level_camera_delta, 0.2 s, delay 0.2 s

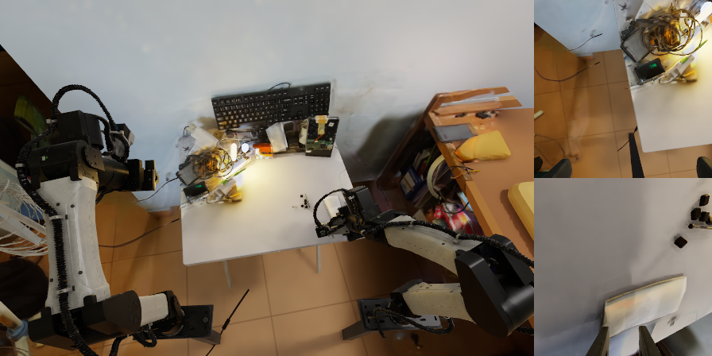R 222 818 387, -16 86 49, -28 -51 81, 24. L -330 547 370, 0 88 47, 100 -2 4, 94. Camera 848, -2 83 56, 100 2 0

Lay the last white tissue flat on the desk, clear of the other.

R504479488500501499501 L500500500
